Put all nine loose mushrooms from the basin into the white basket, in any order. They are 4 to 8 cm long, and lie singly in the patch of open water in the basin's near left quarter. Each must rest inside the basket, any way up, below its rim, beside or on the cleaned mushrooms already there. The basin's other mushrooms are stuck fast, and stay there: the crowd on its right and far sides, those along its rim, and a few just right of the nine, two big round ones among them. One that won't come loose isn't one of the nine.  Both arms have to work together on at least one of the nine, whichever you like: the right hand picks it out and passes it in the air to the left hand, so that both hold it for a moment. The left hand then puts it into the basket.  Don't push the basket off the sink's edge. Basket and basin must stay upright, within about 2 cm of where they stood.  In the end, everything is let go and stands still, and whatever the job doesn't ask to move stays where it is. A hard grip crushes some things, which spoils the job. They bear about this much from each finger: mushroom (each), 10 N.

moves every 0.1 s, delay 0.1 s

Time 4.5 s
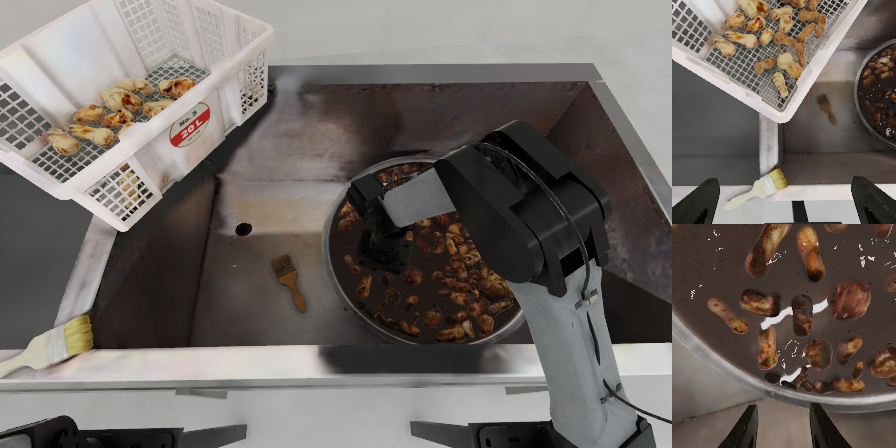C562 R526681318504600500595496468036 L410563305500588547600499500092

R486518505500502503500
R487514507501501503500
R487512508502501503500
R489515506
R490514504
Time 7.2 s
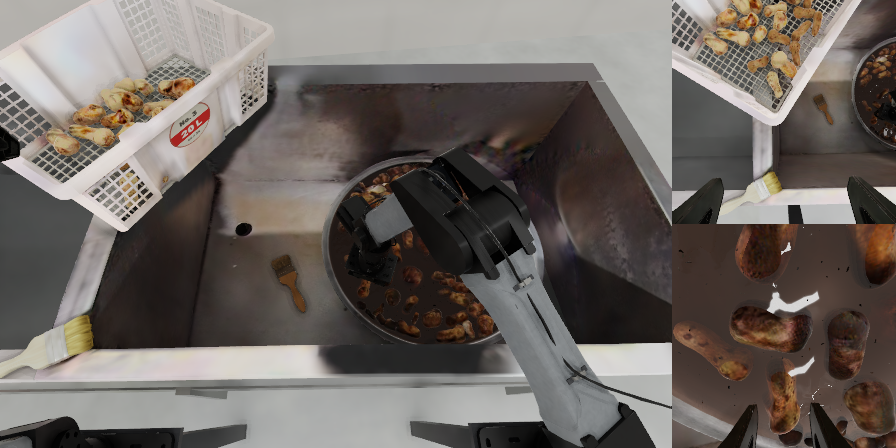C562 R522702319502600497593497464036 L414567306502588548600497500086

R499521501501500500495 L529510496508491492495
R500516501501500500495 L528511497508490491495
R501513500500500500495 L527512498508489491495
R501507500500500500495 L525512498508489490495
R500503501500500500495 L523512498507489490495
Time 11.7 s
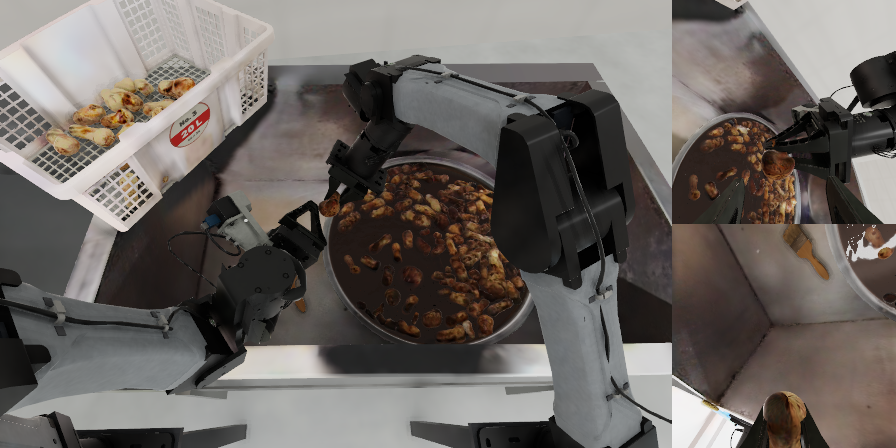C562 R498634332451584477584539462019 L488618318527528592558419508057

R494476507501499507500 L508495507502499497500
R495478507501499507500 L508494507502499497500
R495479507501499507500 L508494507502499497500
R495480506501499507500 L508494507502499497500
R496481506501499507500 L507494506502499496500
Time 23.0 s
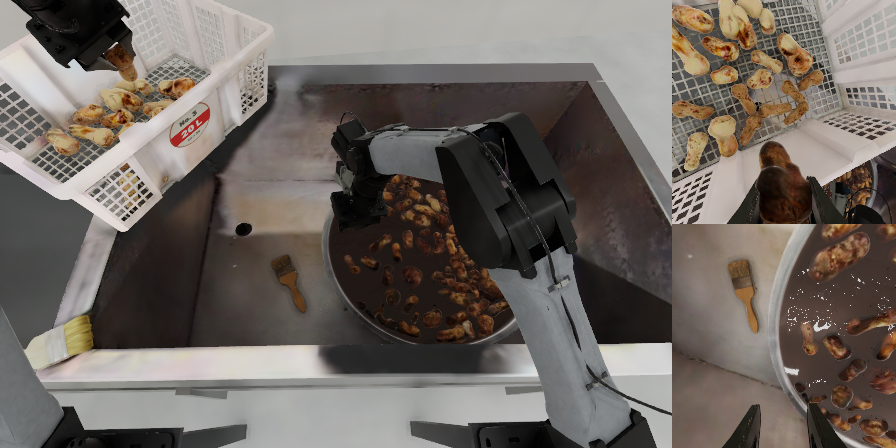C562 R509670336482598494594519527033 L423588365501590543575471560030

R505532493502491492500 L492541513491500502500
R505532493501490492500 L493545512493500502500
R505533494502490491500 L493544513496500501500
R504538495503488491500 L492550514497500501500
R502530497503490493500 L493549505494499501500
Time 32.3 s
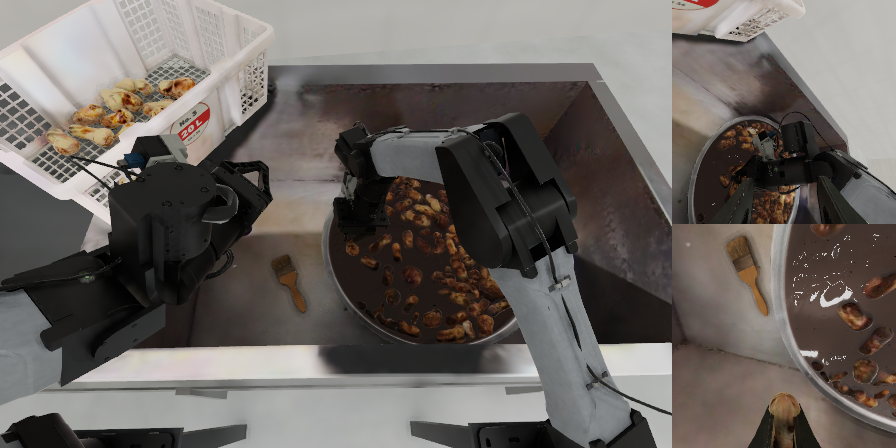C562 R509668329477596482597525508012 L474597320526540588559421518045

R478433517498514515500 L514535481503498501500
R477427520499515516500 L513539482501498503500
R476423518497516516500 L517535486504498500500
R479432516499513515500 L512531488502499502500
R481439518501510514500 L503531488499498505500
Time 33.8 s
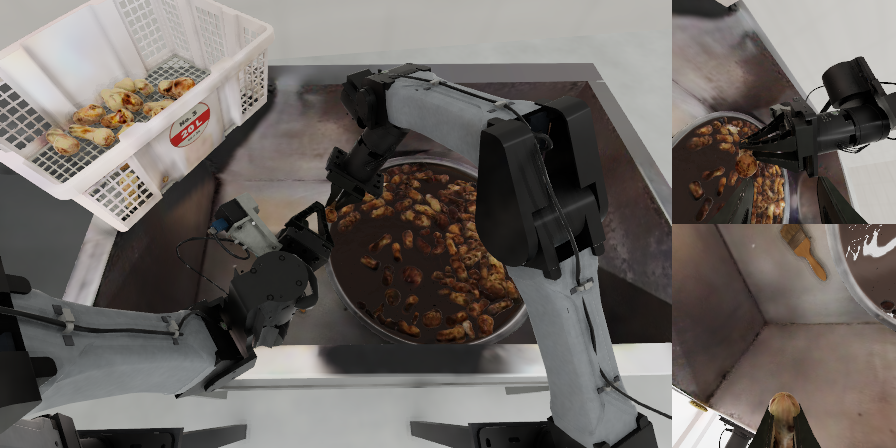C562 R499639332452584473586538467012 L492616317526525593554416507045

R490449510504504509500 L505506504
R490449510504504509500 L505507504
R491451509504504509500 L504506503500502502500
R491454509505503509500 L504506501500503502500
R492456508505503509500 L503505500500503502500
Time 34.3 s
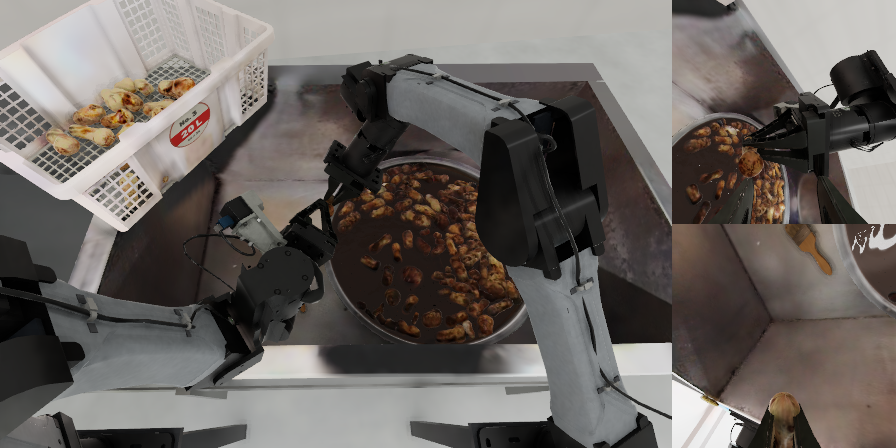C562 R497636332450582472585539463012 L493616319526524594553416507045

R493457508505502508500 L503506499499503502500
R494457508505502508500 L503506498499503503500
R494457509506502508500 L503506498499503502500
R494461508506502507500 L503505498499502502500
R496471506504501505500 L502504499
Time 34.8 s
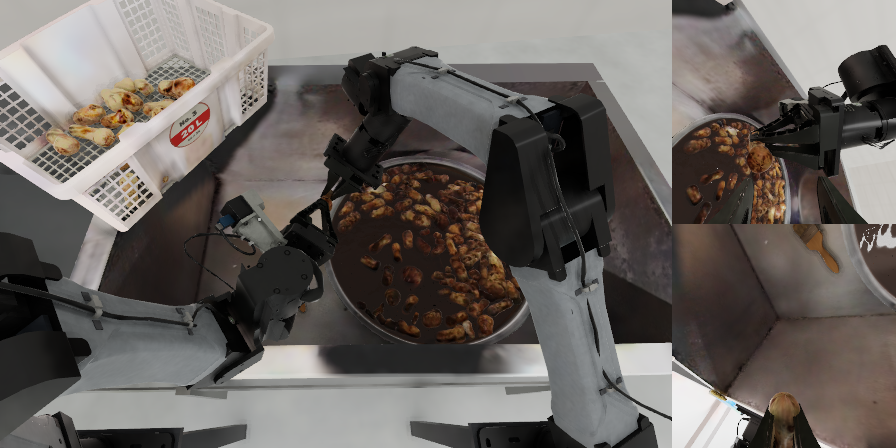C562 R496631333447581475582542462012 L493617319526525593554416507045

R497485503502500503500 L501502499
hold
R501505498
R502505498
R502505498
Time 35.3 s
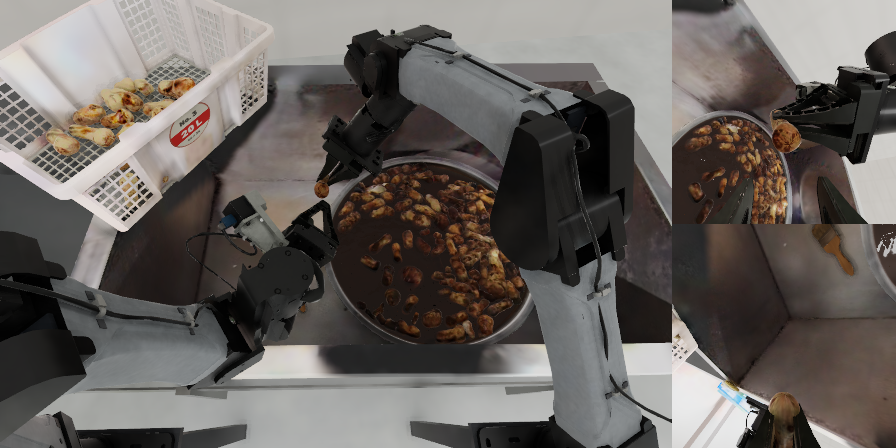C562 R495624335443579478580547464012 L493618319527525593555417506045

R502505498
R501505498
R501505498
R501505498
R501505498
R501505498
R501505498
R501504499
R501503499
R500502500
hold
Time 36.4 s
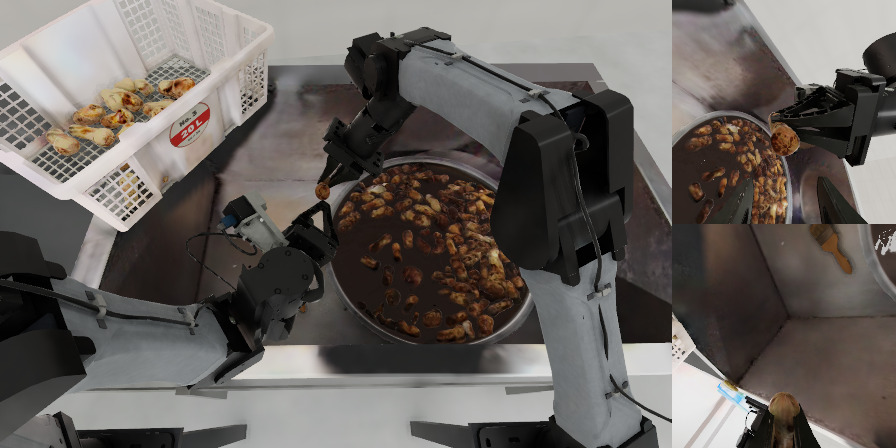C562 R495625334444579477580547463012 L493618319527525593555417506045

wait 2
L499501509
L499503517
L499502515
L502502514
L505500514
L505500514
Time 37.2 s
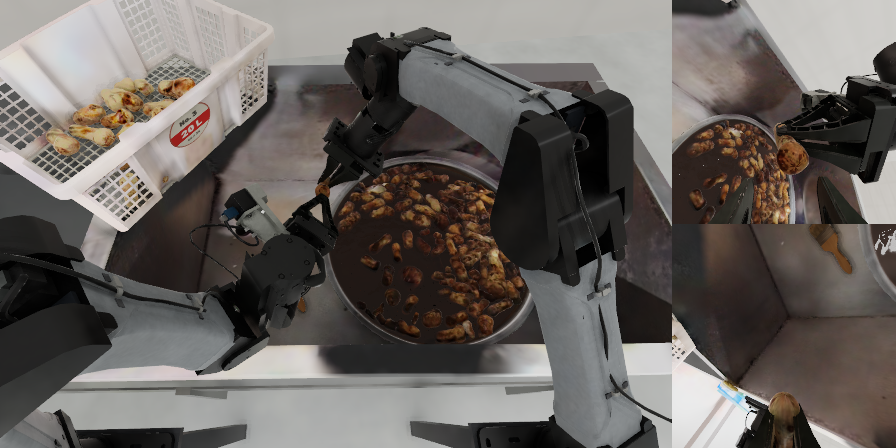C562 R495625334444579477580547463012 L493620324526526593556417508045

L504500513
L504499511
L504500510
L504499509
L503499509
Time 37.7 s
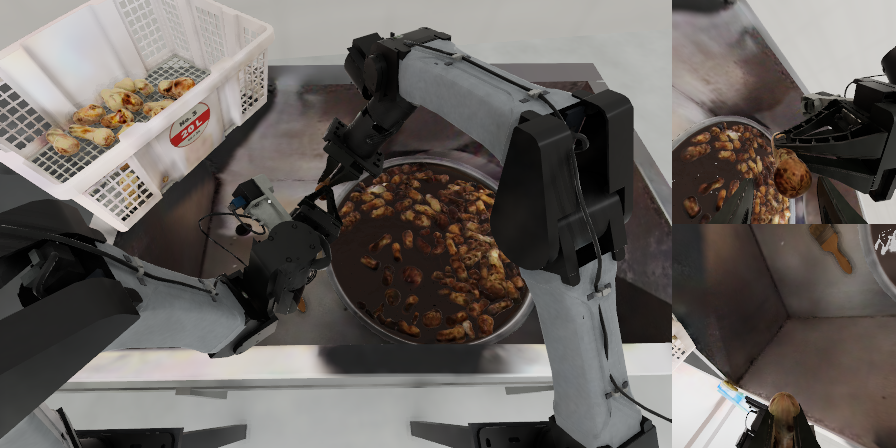C562 R495625334444579477580547463012 L495621328526526593556417508045

L503498510
L502498508
L501498505501501500495
L501498503501501500495
L501498502501501500495
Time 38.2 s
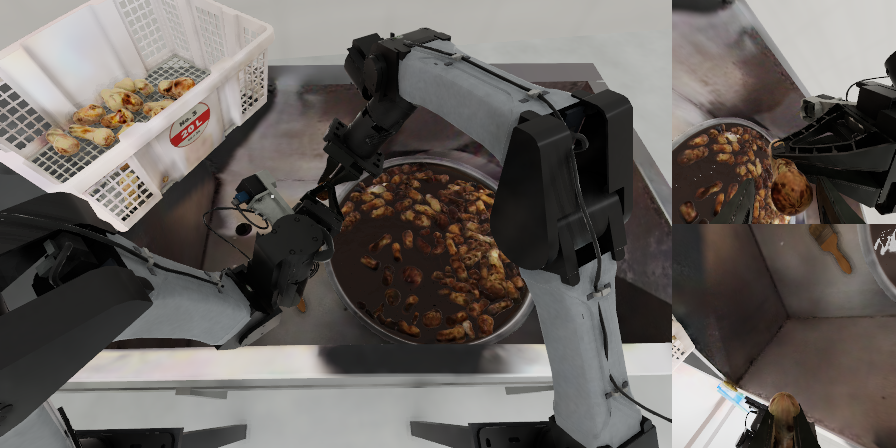C562 R495625334444579477581546463012 L495621330526526593556417508042

L500498502501501499495
L500498502501501499495
L500498502501501499495
L500499501500501500495
L500499500500500500495
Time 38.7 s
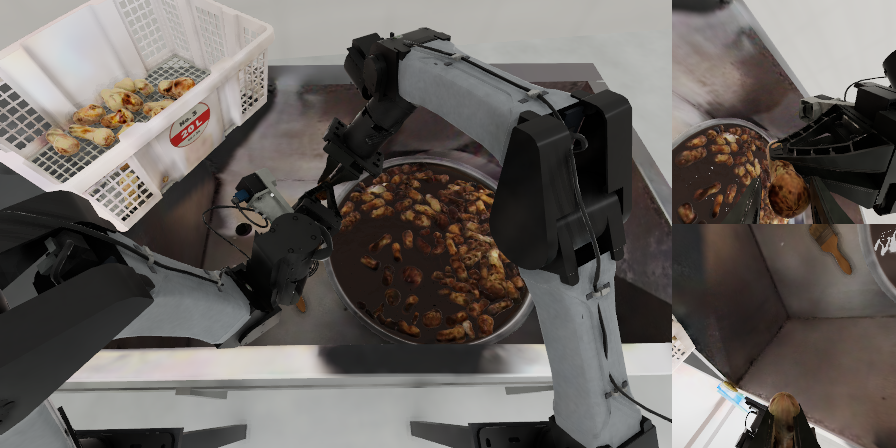C562 R495625334444580477581546463012 L495621331527526593555417507034

L500499500500500500495
L500499500500500500495
L500499500500500500495
L500499500500500500495
L500499500500500500495
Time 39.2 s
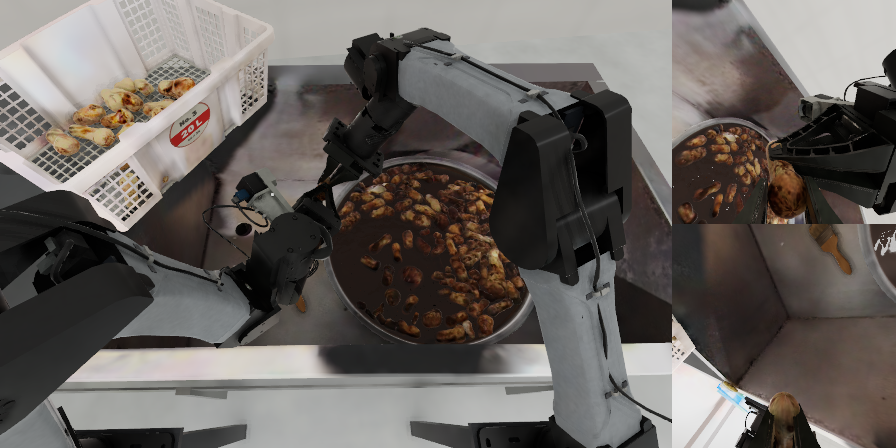C562 R495625334444580477581546463012 L495621331527526593555417507025

L500499500500500500495
L500499500500500500495
L500499500500500500495
L500499500500500500495
L500499500500500500495
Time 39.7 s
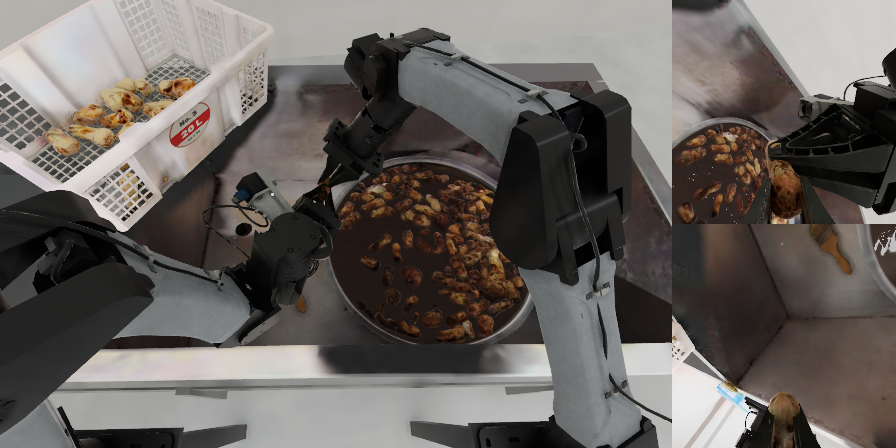C562 R495625334444580477581546463012 L496621331527526593555417507020

hold
L500499500500500500509
hold
hold
hold
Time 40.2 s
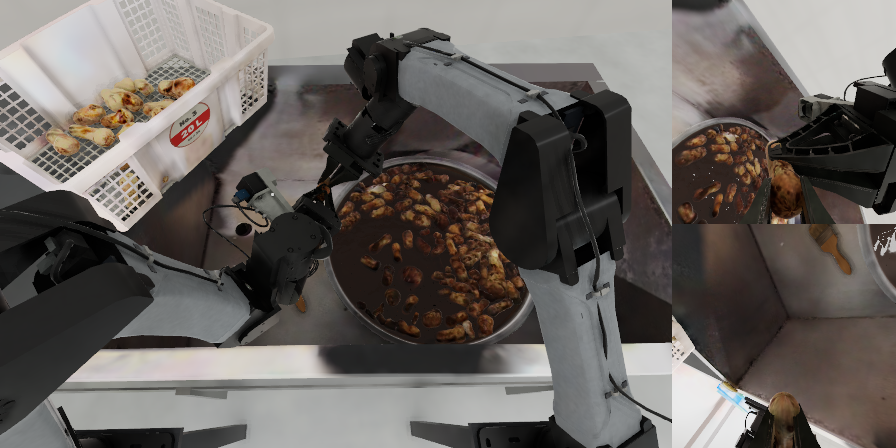C562 R495625334444580477581546463012 L496621331527526593555417507020

R500499500500500500526
R500499500500500500526
R500500500500500500514
hold
hold
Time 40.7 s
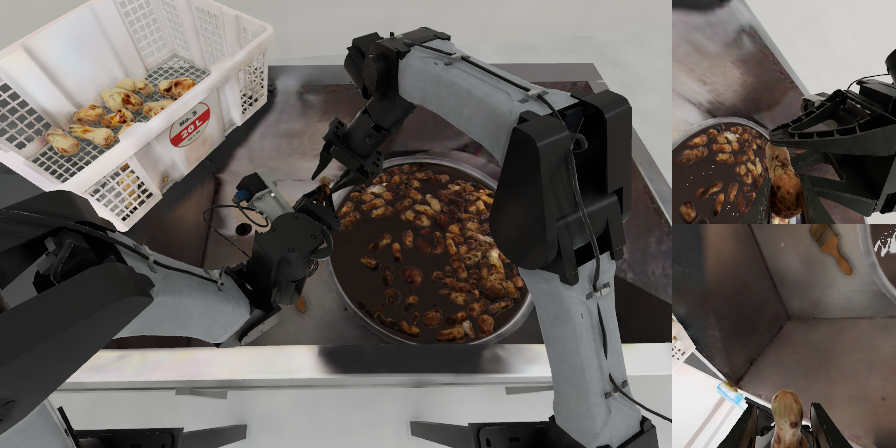C562 R495625335444580478581547463037 L495621330527526593556417507020

hold
R504500506 L497495488
R507499514 L493492476
R510503518 L482485472499499500500
R514507519 L474480473497498501500
R514509515 L471479480497497501500
R515513512500502498500 L469477490496497501500
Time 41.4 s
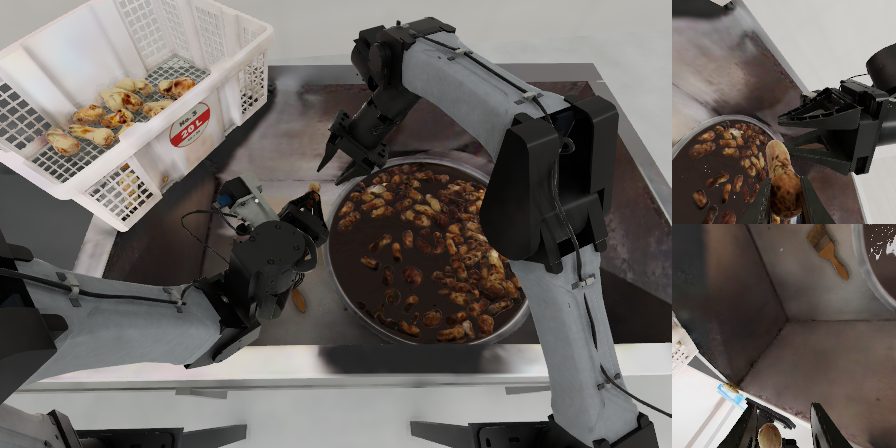C562 R498625339444580477581546463037 L490615324528528592557418508020

R516517510500503496500 L466480497493497502500
R518520509499504494500 L463479502492498502500
R516520506498503494500 L476483501494499500500
R517524505498504493500 L481481504494500500500
R518526505499505492500 L481479508492501501500
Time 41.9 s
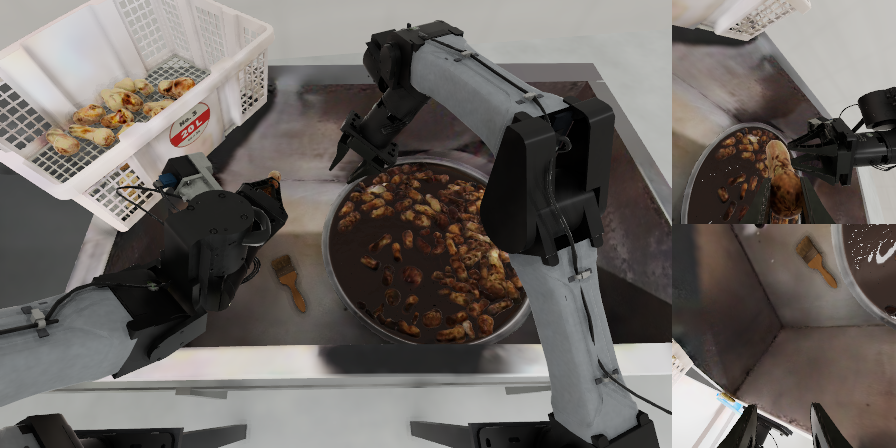C562 R503629342447582478581543461037 L476606323522539590561423518020

R521527505498506491500 L476469512493500501500
R519523500496506492500 L486470511497501499500
R519524500497507492500 L486472511496502500500
R520528499496507491500 L481477511492502502500
R522529497496508490500 L475472514491501503500
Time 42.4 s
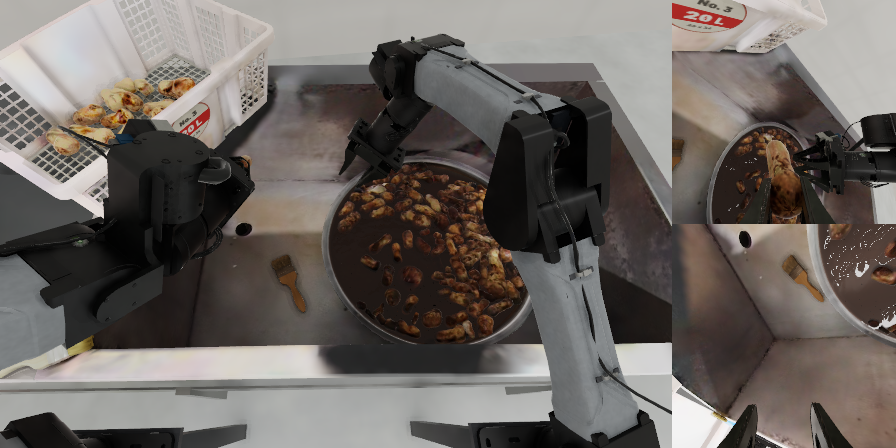C562 R508636344452586481583537458037 L466599326517551584565430530020

R518521500497507492500 L485472512496502501500
R519522497497508491500 L485474512496502501500
R519522499498508491500 L480478512493502503500
R521525497497509490500 L473475516491501504500
R518516498498508492500 L483481515495502502500
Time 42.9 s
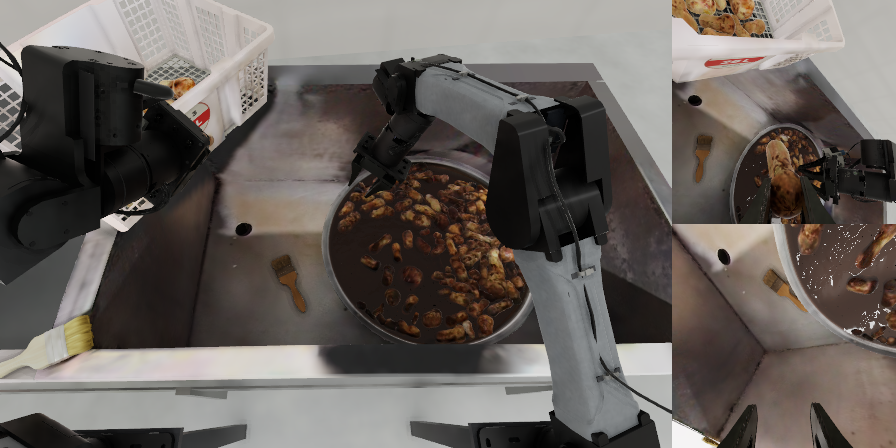C562 R513645345458589483583530453037 L454589330513562577567437540020

R518517498498508491500 L482488515493503503500
R519518499498508491500 L477494514489502504500
R520521499499509490500 L471489519488502505500
R517518498498508492500 L481490517493502504500
R518520496497508491500 L480493517493503504500
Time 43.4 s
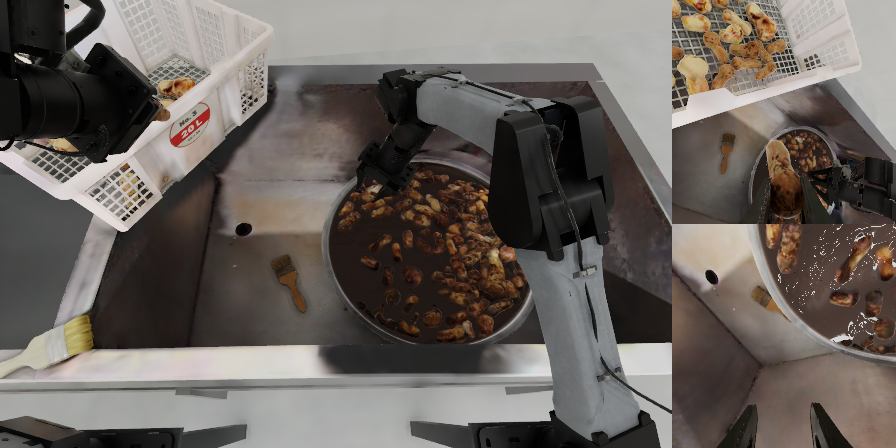C562 R517651345465592486582523448037 L442581335508572569569446548020

R517522497498509491500 L475497516490503504500
R519528496498509490500 L466497521489501505500
R518525494497508491500 L476498518492502504500
R518526494497509491500 L477503518492503503500
R518529494497509490500 L473507518490503504500
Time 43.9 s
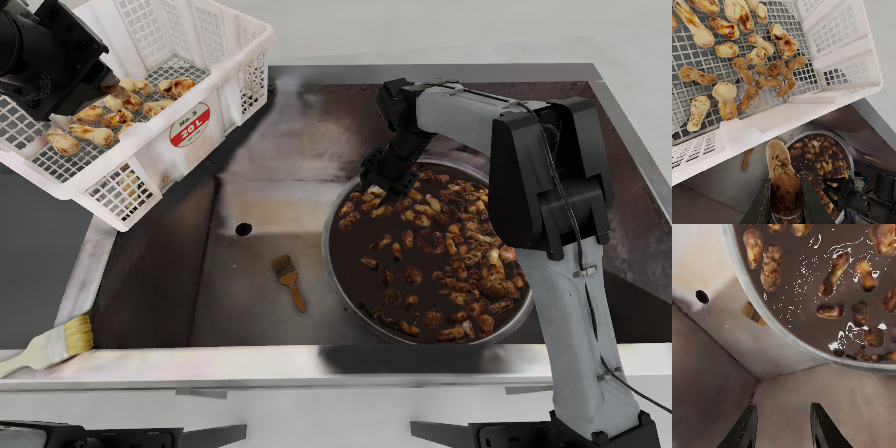C562 R520656346471595489580518443037 L429577340504581559572457555020

R519533493497510489500 L465510522489501504500
R517529492497509491500 L475511518492502504500
R517529491497509491500 L479519518493502503500
R516530492497509490500 L480527518491502503500
R517534492497510489500 L475535521489501504500
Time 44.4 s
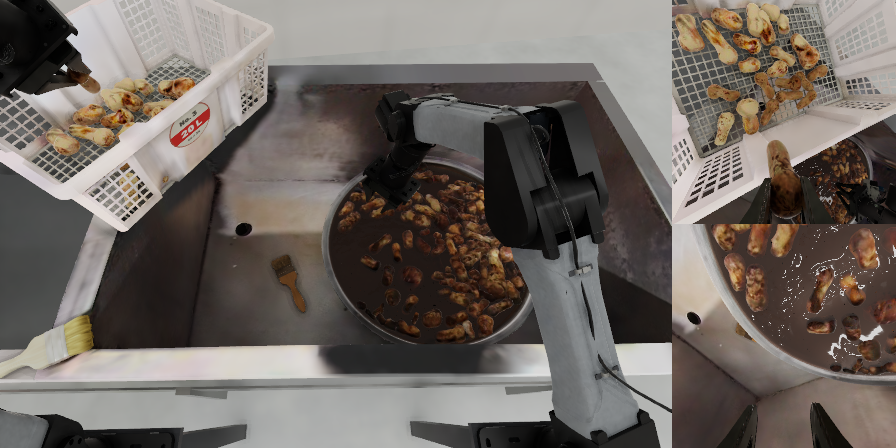C562 R523663347477597492577513438037 L418579346500587550574466559020

R515530491497508491500 L481532516490501503500
R514530490498508491500 L485535514491501503500
R514530492499509490500 L487536514492501503500
R515534491498509489500 L485542517491500504500
R514530489497508491500 L487537514492499503500
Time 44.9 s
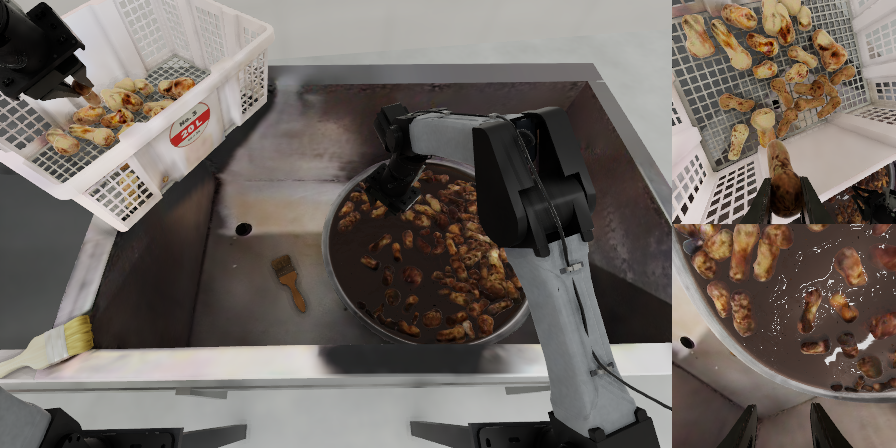C562 R527672348484599496573508432037 L411590352498592540575475561020

R512531489498508491500 L487539514495499503500
R510531491499508491500 L487540515499499503500
R510534490499508490500 L487548514498499503500
R508530488498507491500 L490550504493499502500
R506528489499507492500 L492554503492499501500
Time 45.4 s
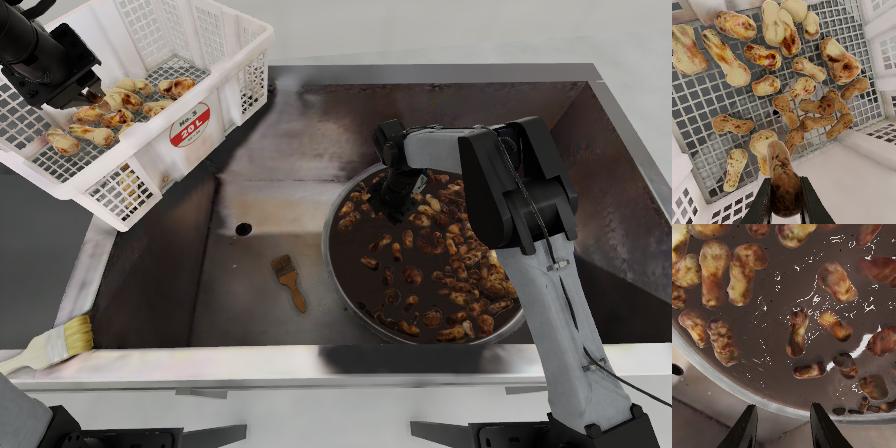C562 R530682347492600496568503427037 L408601358497591540576476560020

R505526493501507492500 L492554505494499501500
R505527494501506492500 L493555505495499501500
R506526492500506492500 L494554501493499501500
R504518494500505494500 L496543498493499501500
R502512499501504496500 L497537498494499501500
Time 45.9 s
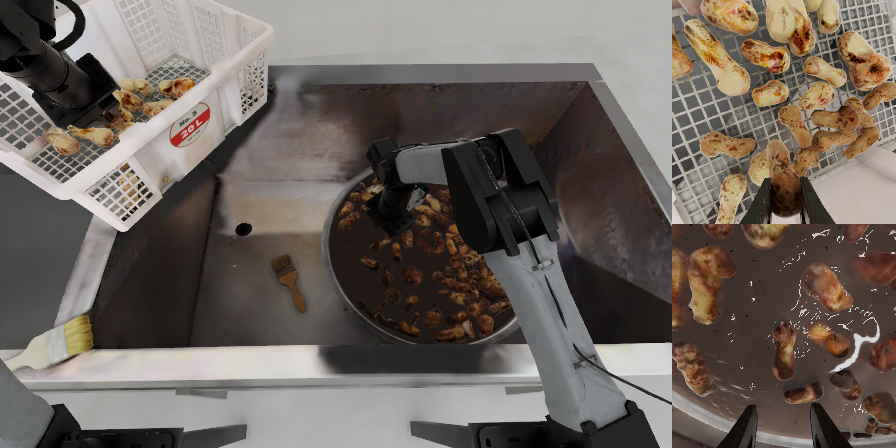C562 R531691345498600496564498423037 L406614362497592539576477561020

R500510502502503497500 L496534499495499501500
R500511502502502497500 L496536498495499501500
R500512500501502497500 L497538497494499501500
R500511499501502497500 L497536496494498501500
R500509500501502498500 L497534496494498501500
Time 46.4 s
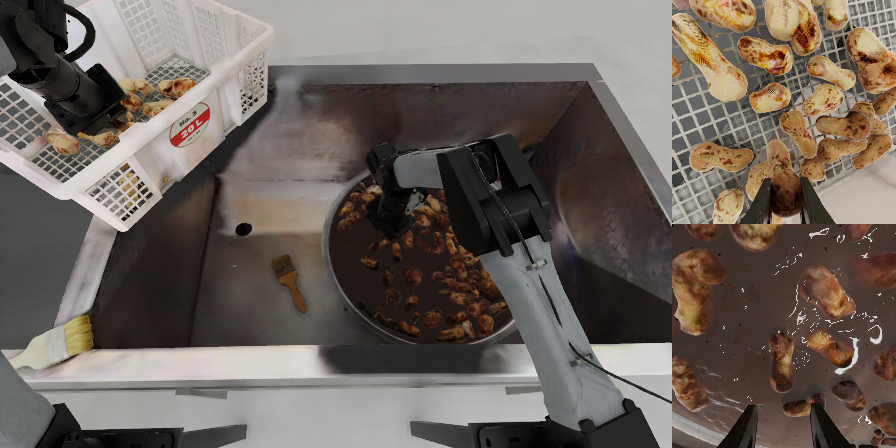C562 R532694345500600496563497422037 L406619363496592540576477560020

R500508500502502498500 L497532496494498501500
R500508500502501498500 L497533496494498501500
R500508499 L497532496495498501500
R501508497500501497500 L497529494495498501500
R501507497500502497500 L497526493494498501500
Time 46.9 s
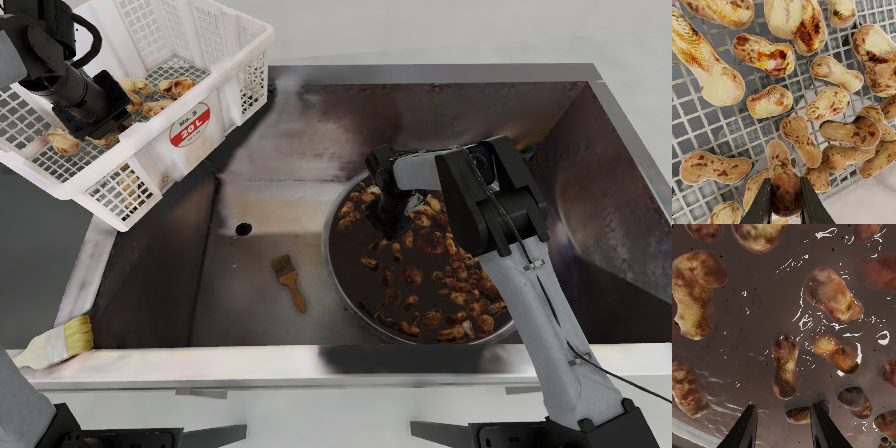C562 R531696345499600497563498422037 L406622364496592540576477560020

R500505498501502497500 L497524493494498501500
R500503499 L497523494495498501500
R500503499 L497523494495498501500
R500503498 L497520495495499501500
R501503498 L498512496497499500500
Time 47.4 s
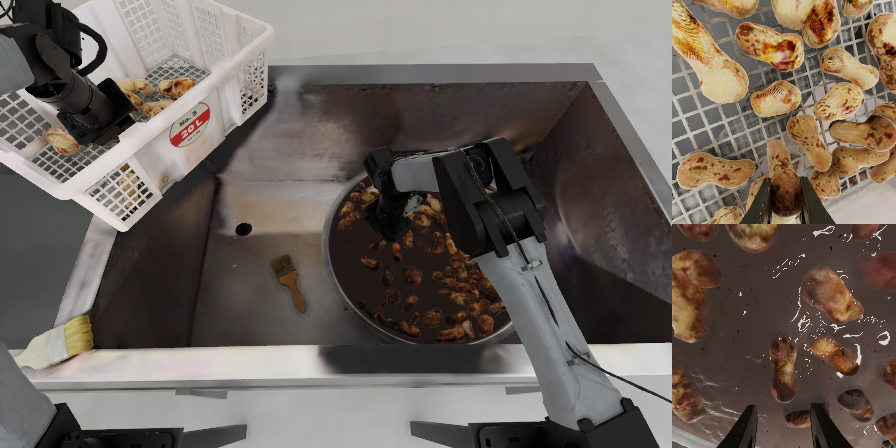C562 R531697345501600498562498422037 L405626363496593537576479561020

R502502498 L499504499
R502502498
R502502497
R501502497
R501501498
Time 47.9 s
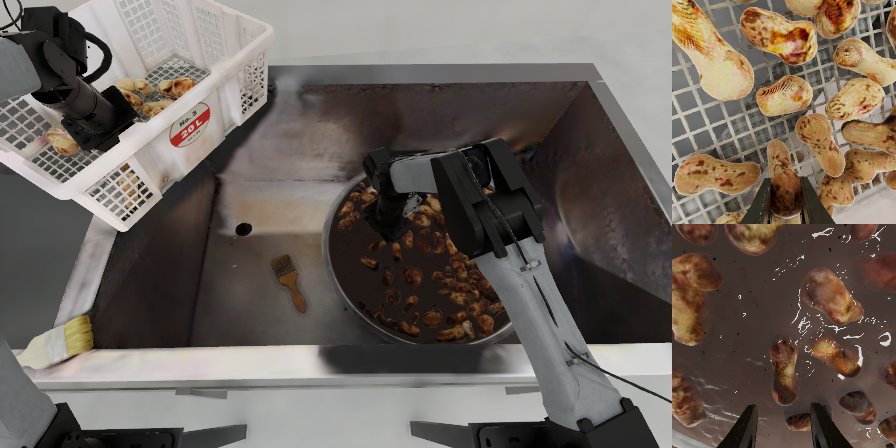C562 R531697345502600498561497421037 L405629363496594535576481562020

R501501498
R501501498
R501501498
R501501498
R501501498
R501501498
R501501498
R500501498
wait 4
R499508500 L500499500500500500527
R498517500 L500499500500500500527
R497524501 L500499500500500500514
R495523506
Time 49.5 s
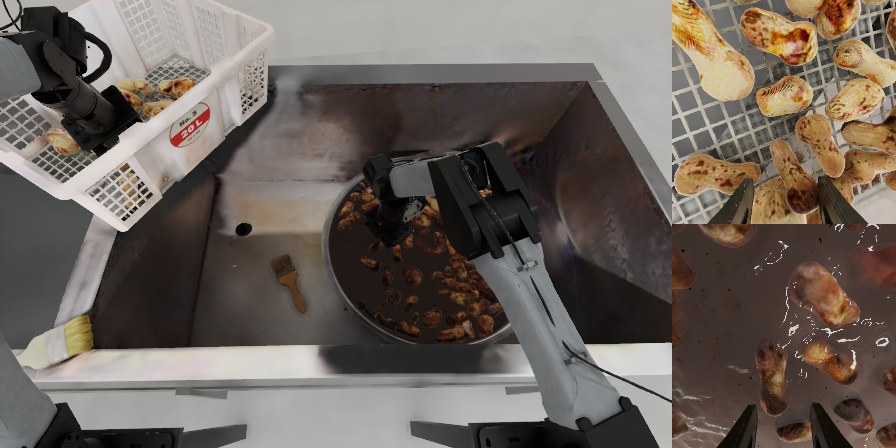C562 R533702342503600495561494421037 L405629363496594535576481562046

R493515513503499502495 L500493501502500500500
R493514512503499502495 L499488502503500501500
R497517505501500501495 L500479497
R499515501500500501495 L501471492
R496504508502500502495 L503458486
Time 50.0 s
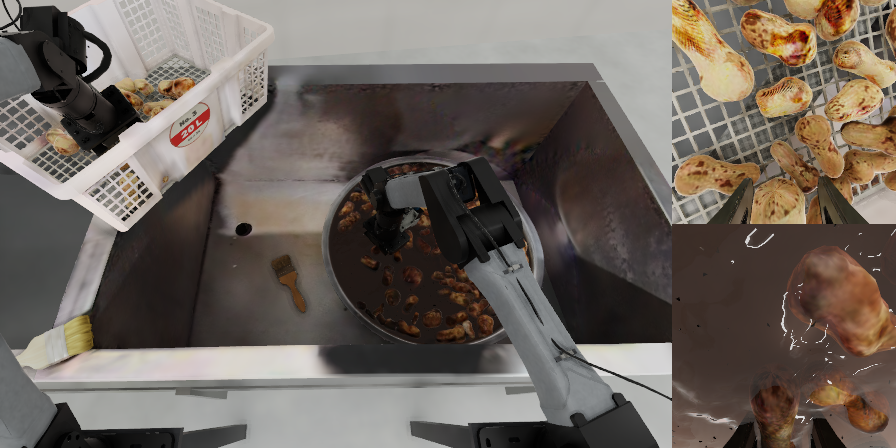C562 R532710342503600495561494421031 L405628362495594535576480562046

R496502507502500501495 L504449482
R497502506502500501495 L504455486502500500500
R497502506502500501495 L505457486
R498502505501500501495 L506456486
R498502504501500501495 L506456491504500501500
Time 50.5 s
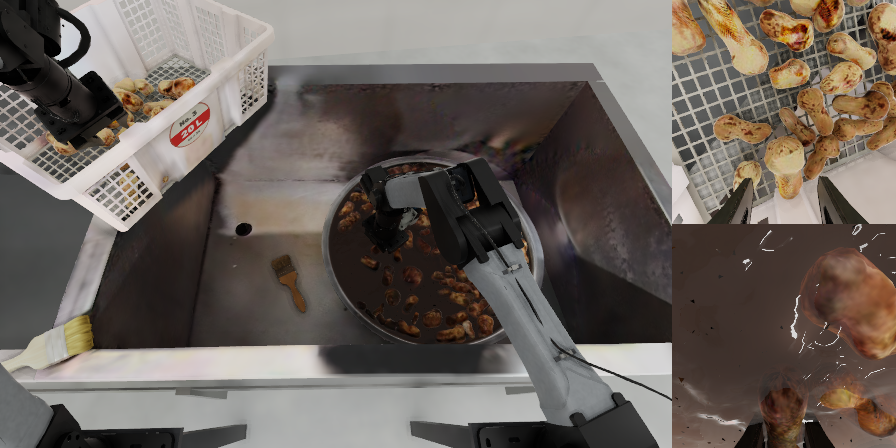C562 R532710343502600496562495421022 L406617355496595532575482563046

R498502504501500501495 L508447493507500501500
R499502503501500501495 L511444490506501501500
R499502502501500500495 L510452490505501501500
R499502502501500500495 L513451490509501500500
R499502502501500500509 L518452487510501499500
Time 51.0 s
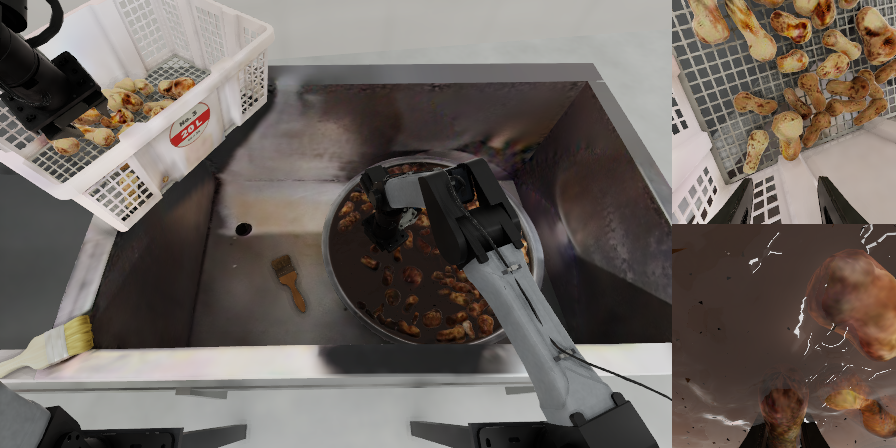C562 R531710344502600496562496421019 L407603349496594533575481564046

R500502502 L518459485509501499500
R499502502 L524464480508502497500
R499502502 L528471477508502496500
R500502502 L526477480507502496500
R500502502 L532477481509502495500
